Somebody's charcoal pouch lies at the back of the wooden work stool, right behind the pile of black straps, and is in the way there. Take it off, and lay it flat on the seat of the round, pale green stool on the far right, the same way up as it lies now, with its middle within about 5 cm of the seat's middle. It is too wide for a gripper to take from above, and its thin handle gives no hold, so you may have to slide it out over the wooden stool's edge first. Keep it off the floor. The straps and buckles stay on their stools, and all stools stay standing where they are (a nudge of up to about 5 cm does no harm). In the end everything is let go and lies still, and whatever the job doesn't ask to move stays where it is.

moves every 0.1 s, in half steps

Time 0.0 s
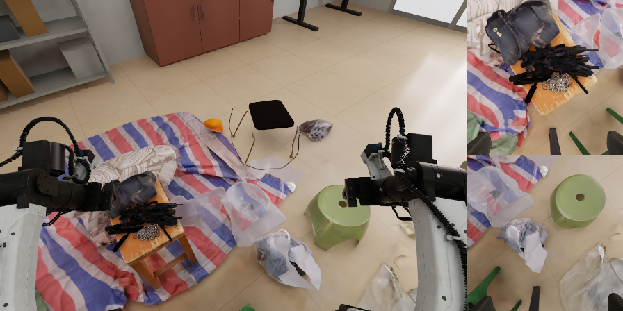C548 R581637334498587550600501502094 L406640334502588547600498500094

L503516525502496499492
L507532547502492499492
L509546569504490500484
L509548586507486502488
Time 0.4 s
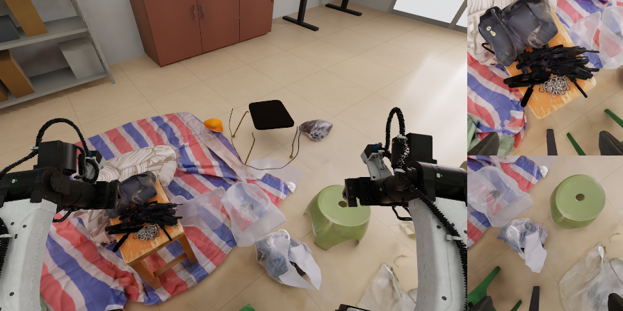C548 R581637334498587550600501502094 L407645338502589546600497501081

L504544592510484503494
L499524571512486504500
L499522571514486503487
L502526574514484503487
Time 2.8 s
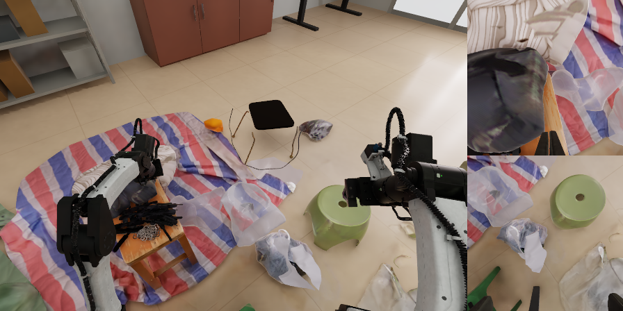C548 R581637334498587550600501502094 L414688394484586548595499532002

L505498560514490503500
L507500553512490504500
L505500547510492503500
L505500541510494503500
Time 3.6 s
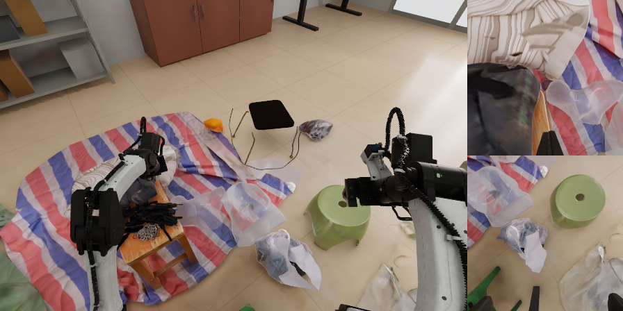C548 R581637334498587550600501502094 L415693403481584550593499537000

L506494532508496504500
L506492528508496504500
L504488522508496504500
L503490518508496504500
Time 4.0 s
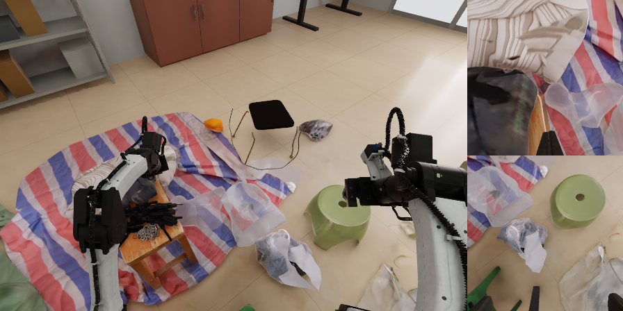C548 R581637334498587550600501502094 L415693404481584551592498538000

L503492518506498504500
L504490518506498504500
L504492516505498502500
L502496510
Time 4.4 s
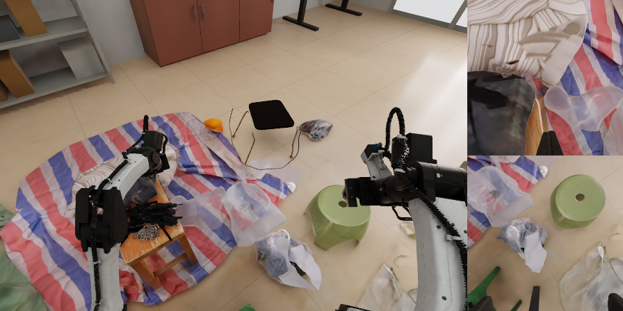C548 R581637334498587550600501502094 L416692406479583552592499539000

L500498504
L497500503
hold
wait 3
L493526509497500499500
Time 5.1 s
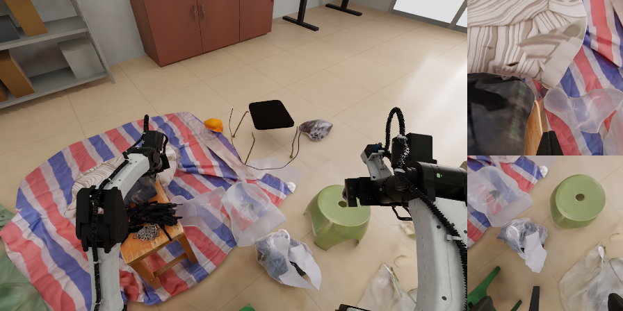C548 R581637334498587550600501502094 L416692407479582553592499539000

L488556519492500496500
L486562520490500495500
L488576513490502495500
L486578507491502493500
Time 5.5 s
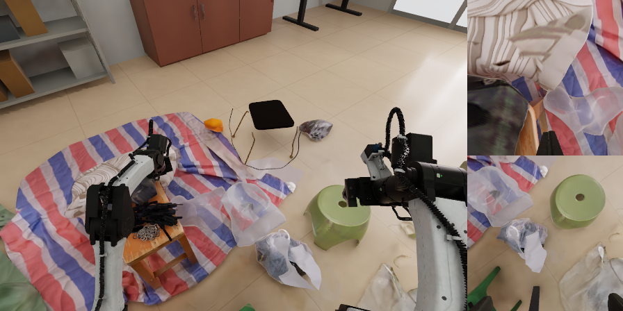C548 R581637334498587550600501502094 L416702410478584549592501539000

L488556507495502493500
L482560496495502493500
L478562487497504493500
L464552473496504495500
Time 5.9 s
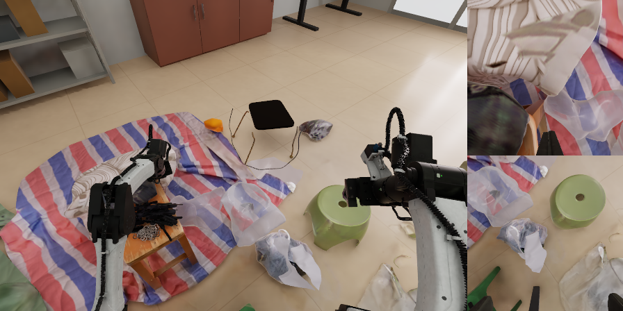C548 R581637334498587550600501502094 L413710410478585549591500541000

L449542459494504496500
L442516458498506494500
L440494460502506495500
L430494449
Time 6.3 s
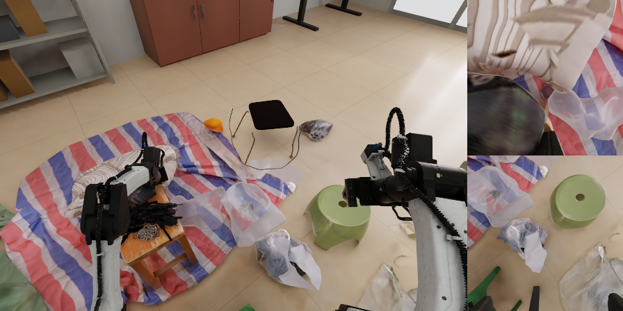C548 R581637334498587550600501502094 L408715407482584551592496539000

L424496445494500500500
L429496446492500501500
L446498452490502502500
L454502451488502502500
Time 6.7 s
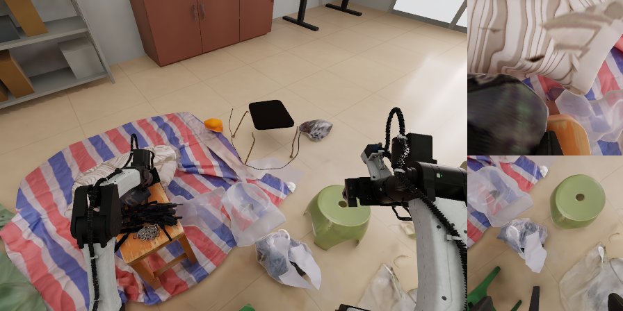C548 R581637334498587550600501502094 L402714405483583552592495539000

L455504448488500502500
L454504447488500502500
L449506444486498503500
L449506442486498503500
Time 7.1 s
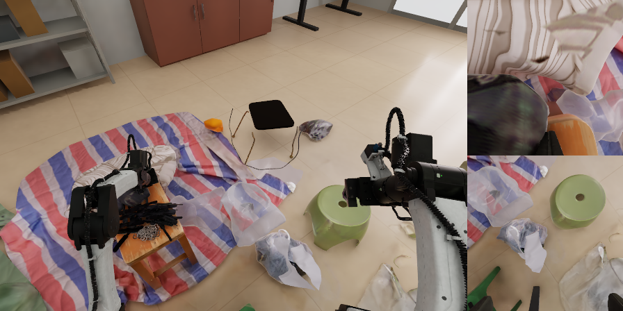C548 R581637334498587550600501502094 L400713405484583554593494537000

L449508442484498504500
L451510442484498504500
L456512444484496502500
L461512446484496502500
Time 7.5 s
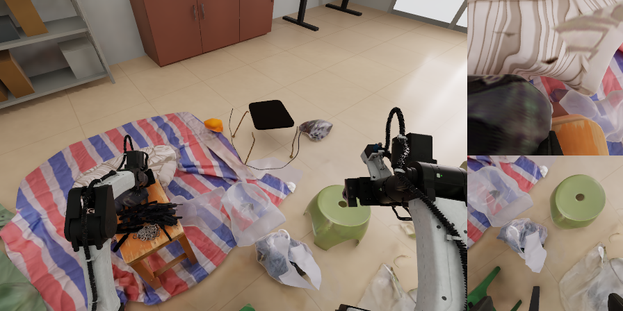C548 R581637334498587550600501502094 L398713404484582554593494537000

L465512447484496502500
L465512447484496502500
L468512448484496502500
L468512448484496502500
L472512453484498502500
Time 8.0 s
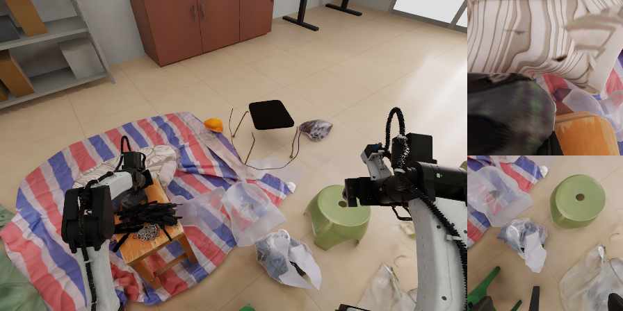C548 R581637334498587550600501502094 L396713402483583554593495538000

L480512465486498503500
L495514474488500502500
L503514480490500502500
L504514482492500501500
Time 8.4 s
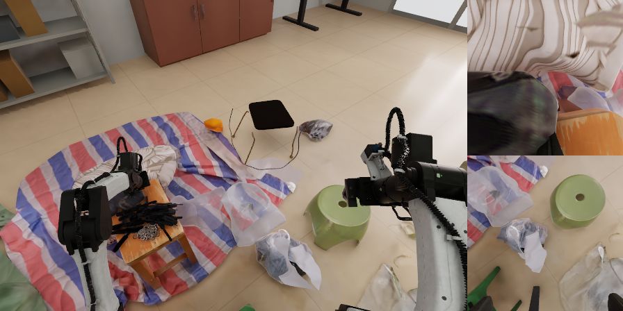C548 R581637334498587550600501502094 L393712400482584552592496538000

L503512484492500501500
L501512487492500501500
L502512489494500500500
L501512491
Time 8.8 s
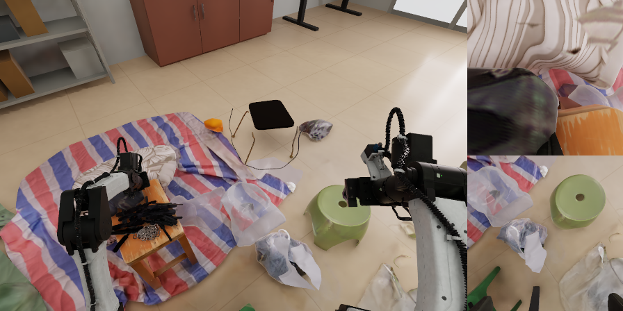C548 R581637334498587550600501502094 L393713399482584551592497538000

L501510491
L501510491
L501510491
L502510493
L502510493
L502510493
L502510493
L502508493
L502508493
L502508493
L502508493
L502508493
L502508493
L518486504
L535464513497498499500
L536422506505496490500
L533382507518492480500
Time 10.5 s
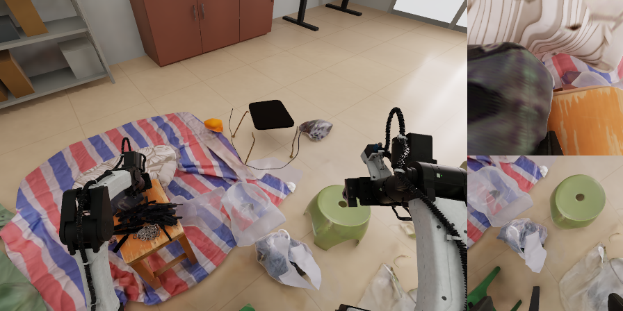C548 R581637334498587550600501503094 L396713393482589541592501539000

L519342506538486469514
L516350526543490473507
L513332534558490466500
L521368556555496471506
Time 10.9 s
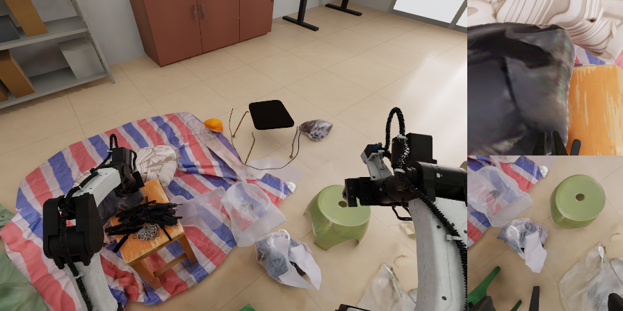C548 R581637334498587550600501503094 L394700384483590539588496548007

L511384541559496463510
L498388535564496461505
L492388537567496462500
L480376550577496465514
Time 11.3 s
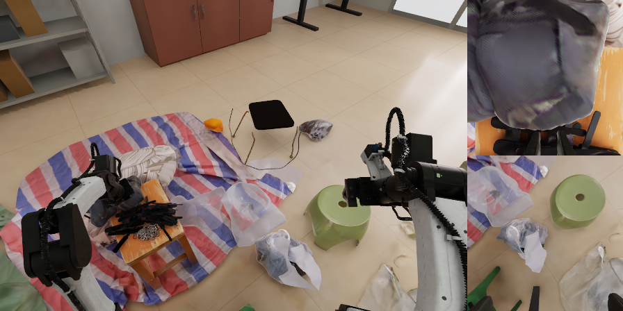C548 R581637334498587550600501503094 L390699374490592538582486556014

L498376582576502474514
L511386594570508482507
L521390607564512489500
L522394605561514492500
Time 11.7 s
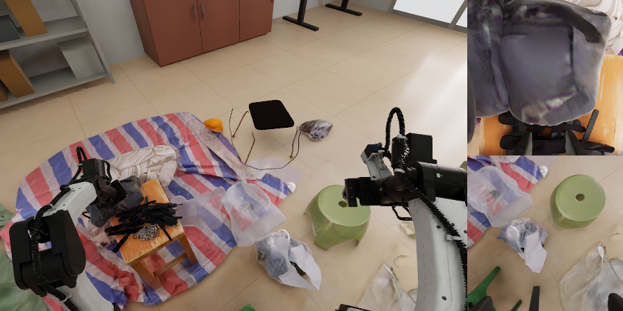C548 R581637334498587550600501503094 L387696371494590544577476559028

L521396603560514495500
L521394603560512495500
L494394577564506489500
L473400553565500484500
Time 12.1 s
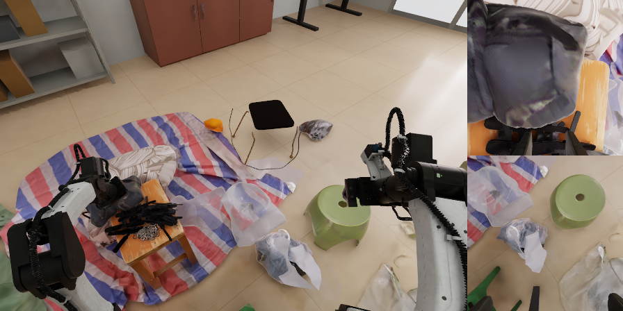C548 R581637334498587550600501503094 L389691375499585553576466556028

L453416522563498479514
L438440500555494475514
L444452498551496477507
L449448500552498479514
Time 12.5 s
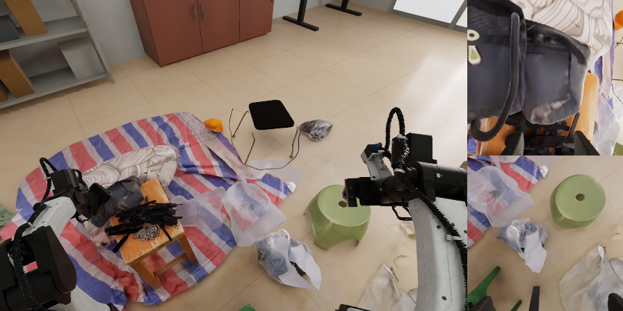C548 R581637334498587550600501503094 L379688367504577564563449558045

L449440500554500480514
L446436499555500482507
L440438494556500484514
L441440490556500484514
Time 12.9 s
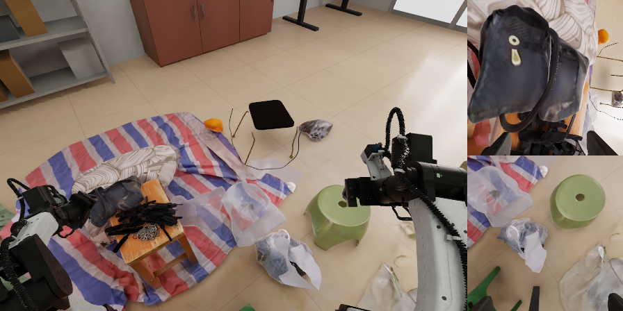C548 R581637334498587550600501503094 L370687359508568573549433556065

L446442492553502487507
L445450490554500484511
L444458487554500484511
L453464494550502490505
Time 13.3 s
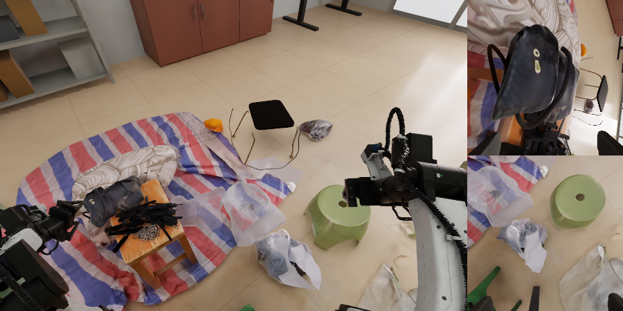C548 R581637334498587550600501503094 L361685352509556582532420550078

L454484496549502488507
L455508500550502486507
L460516502545502488500
L463528505541500491500
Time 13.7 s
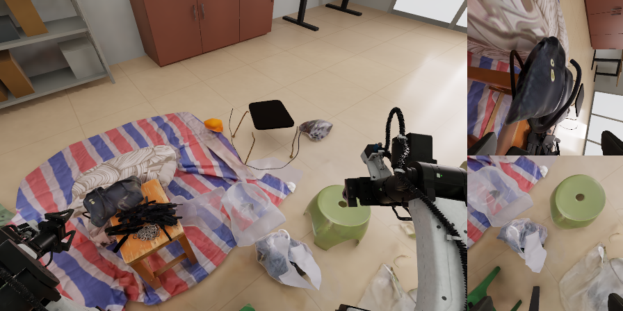C548 R581637334498587550600501503094 L355691347510544589515411543085

L467526514545502496500
L469534514546500498500
L474520512539502502500
L477506513538504509500
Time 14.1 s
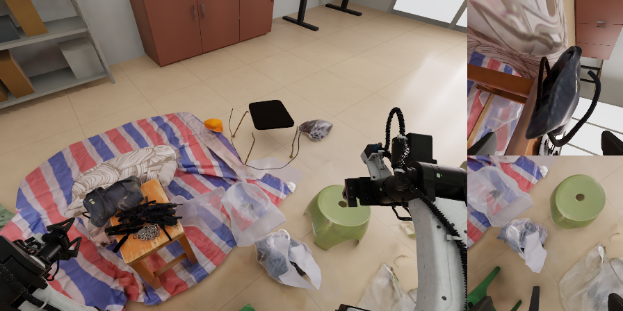C548 R581637334498587550600501503094 L353703346510536593501407536085

L477492517537504514500
L480500514535504513500
L488506507529504510500
L489498506528506513500
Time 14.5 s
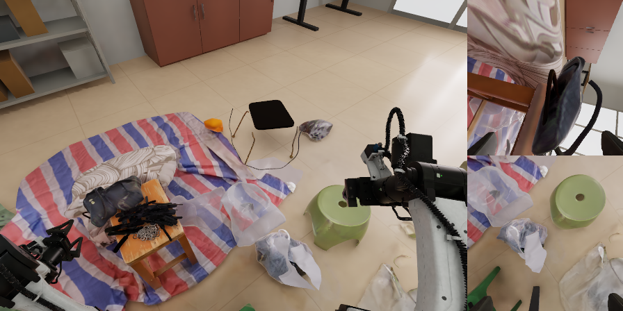C548 R581637334498587550600501503094 L350707348507528596496404529085

L491490505527506516500
L496490506525508516500
L498492505523508515500
L499494503523508515500
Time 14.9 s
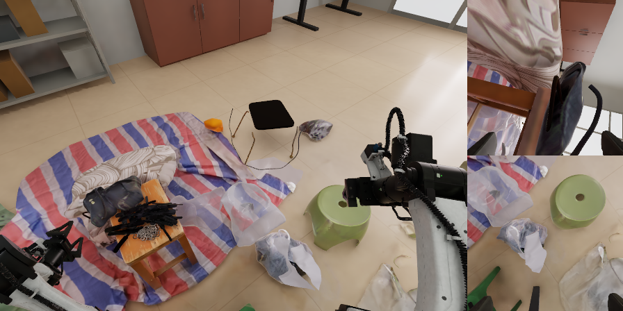C548 R581637334498587550600501503094 L349709348506525597494403525085

L498496501523506515500
L500492500521508516500
L503484501520508518500
L503478503518510519500
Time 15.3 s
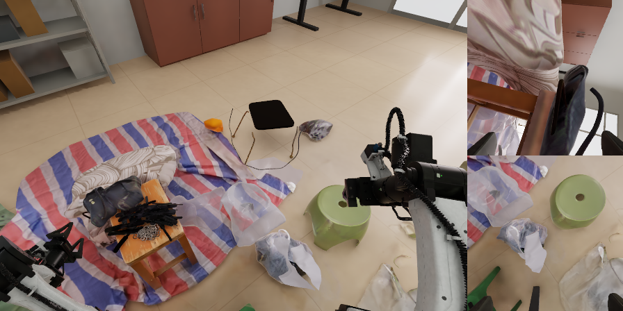C548 R581637334498587550600501503094 L348711348505522597491403522085

L505480502516510520500
L507484502515510518500
L505484502515510518500
L503484501515508518500
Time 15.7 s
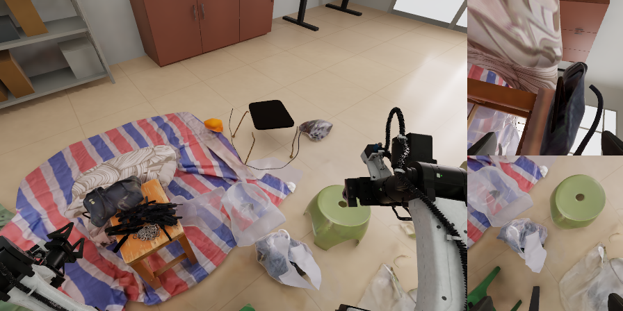C548 R581637334498587550600501503094 L349711348507520598492402521085

L499480503513506519500
L497476503511502517500
L495478504508502516500
L494484502507500512500
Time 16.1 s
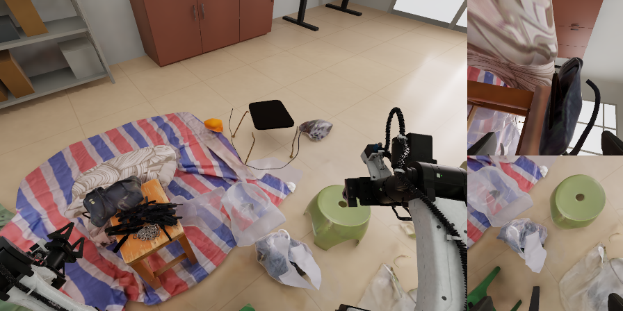C548 R581637334498587550600501503094 L349710348509517598497402517085

L494488502503500509500
L494492502503498507500
L496496501
hold
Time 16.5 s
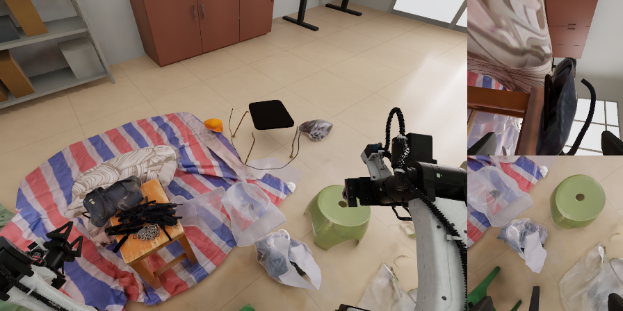C548 R581637334498587550600501503094 L349708348508515599501401515085

hold
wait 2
L519502523499504498500
L538500546502508499500
L534500541502506499500
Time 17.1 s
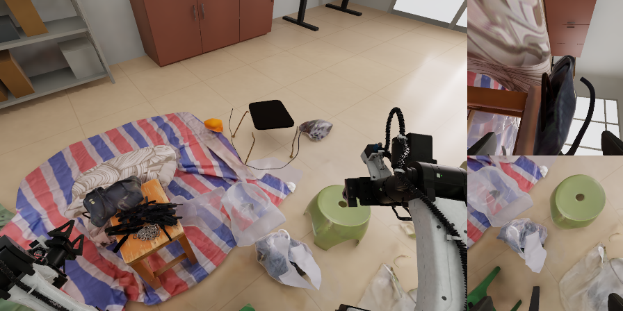C548 R581637334498587550600501503094 L350708349509514599501401514085

L547502553503508497500
L542504550503506497500
L541504553503506497500
L528502541
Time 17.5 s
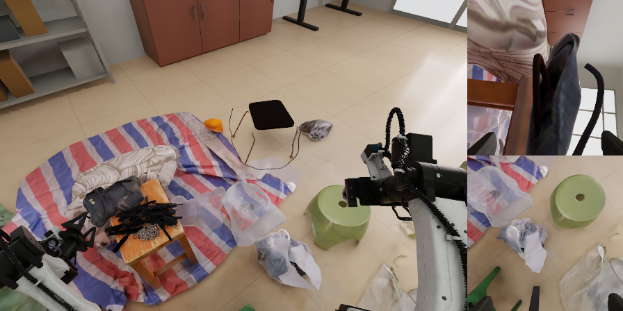C548 R581637334498587550600501503094 L358708357517512598501401512085

L520500535502502499500
L512498532
L515500535503500501500
L515500535
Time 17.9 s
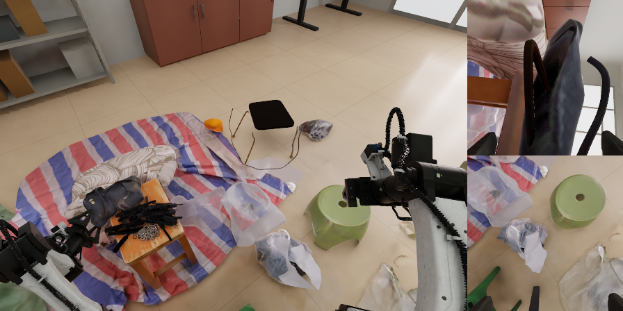C548 R581637334498587550600501503094 L363708361520512597501401512085

L509500531503500501500
L504498528
L502496529503500501500
L503496531
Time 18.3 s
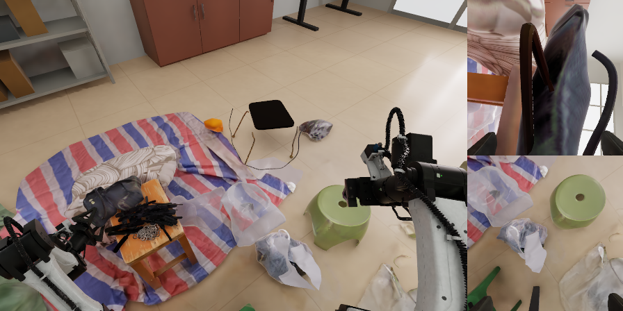C548 R581637334498587550600501503094 L366708363522511597500401512085

L503494531
L501496525503500503460
L495496521503498503460
L492496518503498503460
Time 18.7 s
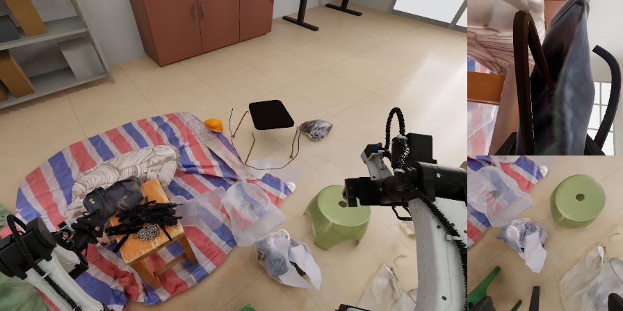C548 R581637334498587550600501503094 L367708364522511597500401511043

L492496518503498503460
L492496518501498504462
L497508514499498503465
L499508513499498503466
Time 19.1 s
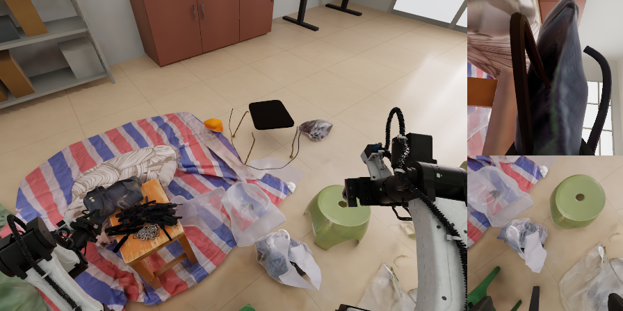C548 R581637334498587550600501503094 L366707365522509597500400509035

L500508511498498501466
L500508506
L500508504
L499508503
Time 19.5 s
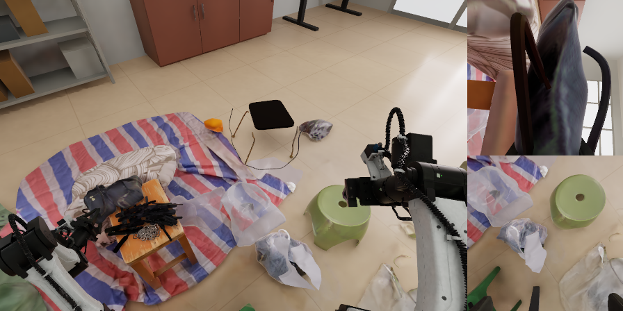C548 R581637334498587550600501503094 L366707366523509597501400509035

L499508503
L498508501
L498508501
L498508501
L497508499
L497508499
L499508498
L499508498
L499508498
L499508498
R487510511500500511500 L499478498
R472520521500500523500 L499448498
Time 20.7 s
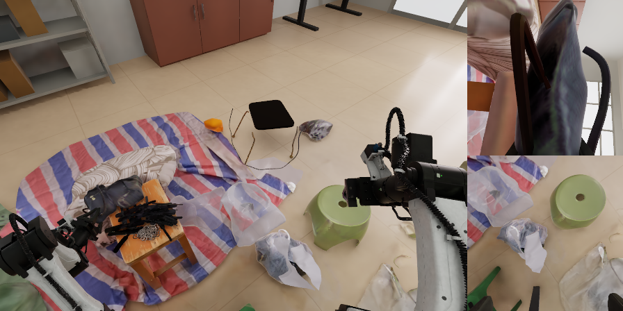C548 R580637334497587550600502503094 L366706367522509597500400510035

R467524525502500527500 L499434498
R463528533501500532500 L501410497
R459526539502502535500 L500386496507502506490
R456524542503502537500 L502368495511504507490
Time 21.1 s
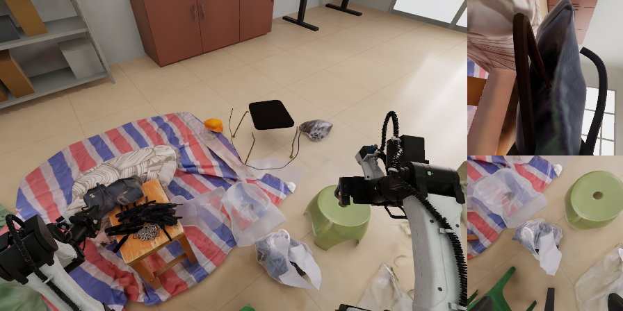C548 R576641337487586549599514502094 L365702367519517597497402518034

R453526541504502539500 L520358497516510509490
R450526542505500541500 L543348501522518507490
R459516532504500533500 L546360502527520509490
R461514534505500530500 L553356504529524509490
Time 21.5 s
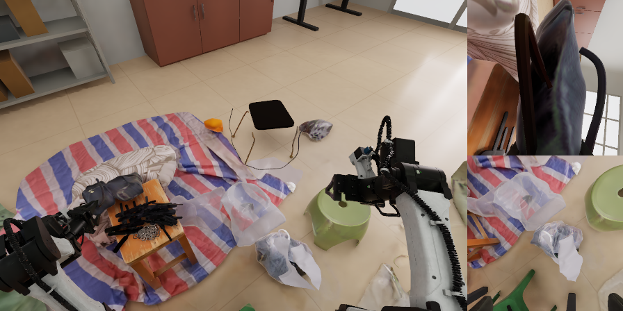C548 R572645342475583549596529501094 L368696368518521596496403522034

R458514535506500532500 L568370505531526508490
R453520535502498535500 L586376507533528507490
R450520538503498537500 L602378511536532506490
R459514532503498531500 L583380510536530506490
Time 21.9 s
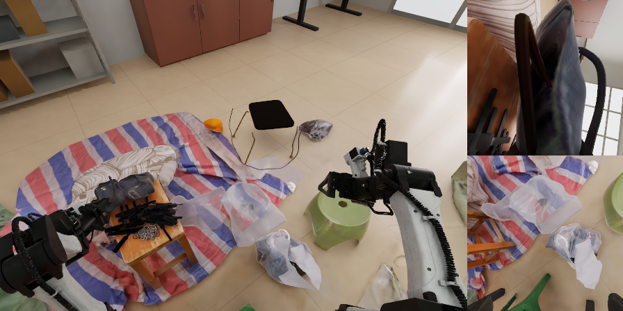C548 R568648345466579550592539500094 L378695370524523594496403525034

R459514532504498533500 L576376510541528506490
R457514533504498533500 L575368513545526507490
R463512527502498527500 L558366508546524509490
R471506519501498521500 L541362506547522510490
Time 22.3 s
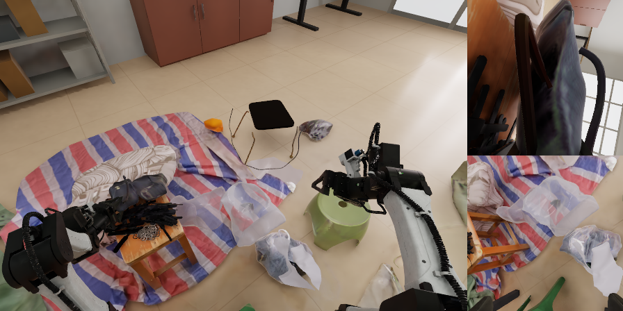C548 R564651349456574551586551500094 L390696372532525591495404528033

R470504522502498523500 L545360507548522508490
R472506517503498520500 L538360505548520508490
R473508514501498519500 L540362504548522508490
R468512518500498523500 L558360508550526507490
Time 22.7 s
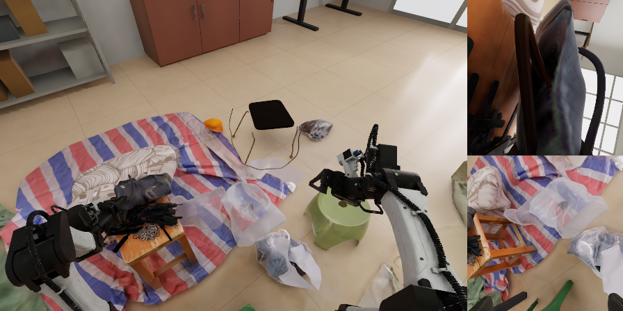C548 R562652351452571552583556500094 L395696373534525591496404528033

R472508517501498521500 L547360506550522507490
R475508514500496517500 L537360503550520507490
R471508519501496521500 L549360505551524505490
R472506517501496519500 L538358505551520505490
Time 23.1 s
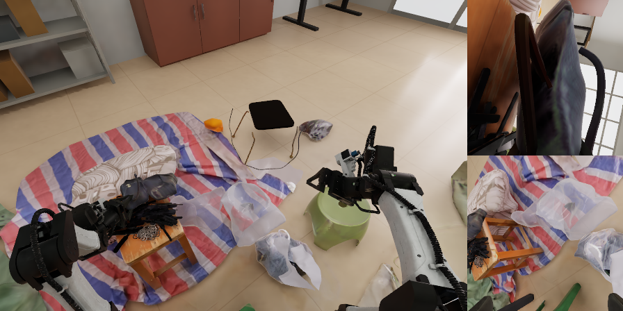C548 R561653352449568553580560500094 L399696374537525589497404528033

R476508511499496515500 L534358505551520505490
R470510516499496522500 L551360506550524503490
R471510515501496521500 L547362506550522503490
R463516520500496528500 L570362510552526502490
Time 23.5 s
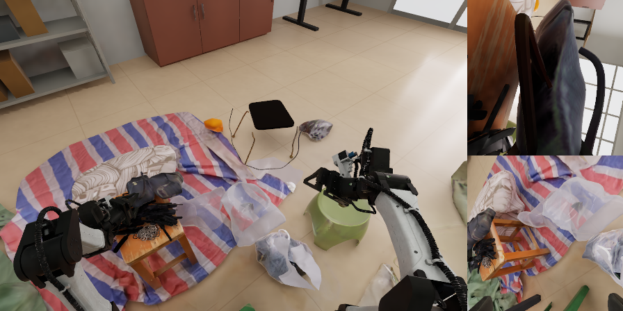C548 R559655354445565552576565500094 L405696375540524588498404527033

R468510518500498523500 L555364505551524500490
R464512524502498527500 L565366508551526500490
R459512528503496531500 L574368509551528498490
R464512524502496527500 L566372510548526497490
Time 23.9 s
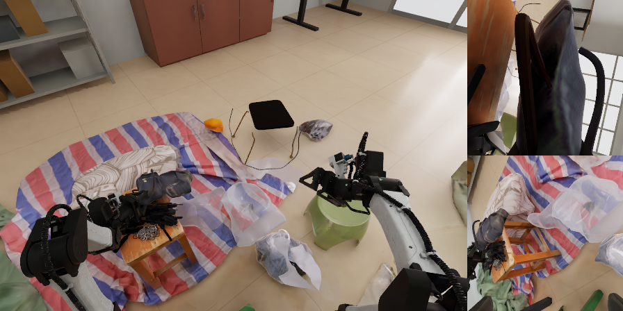C548 R555658357439559553569572500094 L416694377547522586500403524033

R460512525502496529500 L576372510549528495490
R459510528504496533500 L578374514548528493490
R454512530503496537500 L587374521550528492490
R461508527503496531500 L571372518548526493490
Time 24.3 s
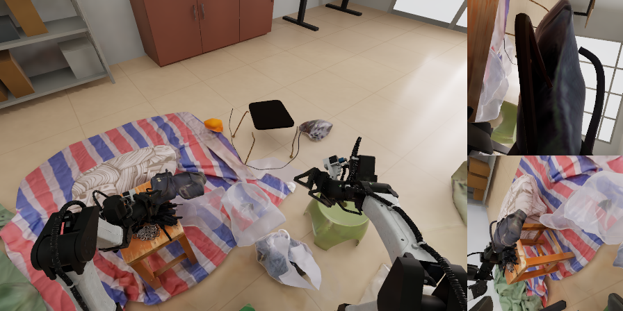C548 R552661360433552553561579499094 L427695377553521582502403524033

R461506527505496530500 L570364523552526489490
R469496520506496523500 L541356523553520489490
R475496514504496518500 L523358521552516489490
R472500517504496522500 L540358521552520489490
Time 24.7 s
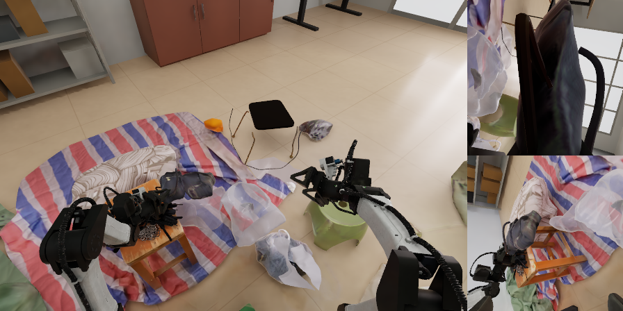C548 R549663363429544555553585500094 L435695379558521579503403524033

R474500512503494518500 L535360519552518489490
R477504506499494515500 L532360516551518487490
R473506512501494521500 L547360517550522486490
R474504510503494518500 L536360516550520486490
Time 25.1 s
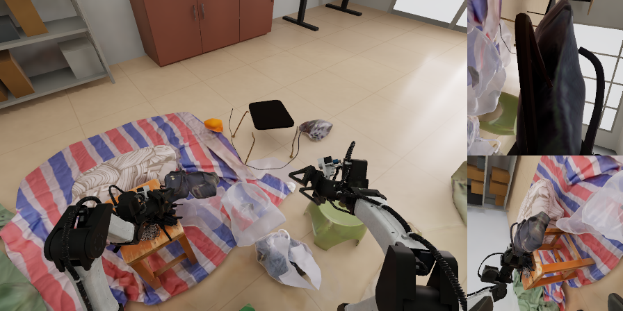C548 R547664365426539555547588500094 L440696380560521577503403524033

R477506506501494515500 L530358517553518487490
R484498502502494510500 L519356510550516486490
R487492500503494507500 L508356510550514486490
R487496499501494508500 L506356511550514486490
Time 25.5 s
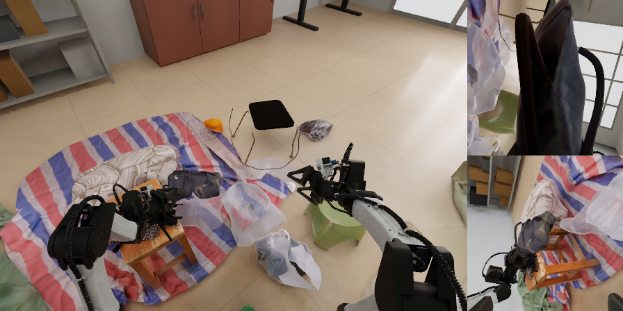C548 R546664366425537555545589501094 L442696381561521577503403524033

R486498497500494506500 L508356510550514486490
R487502499500494506500 L514360510551516487490
R479512508499496515500 L548370508549524488490
R474520516499498522500 L577386507546528491490
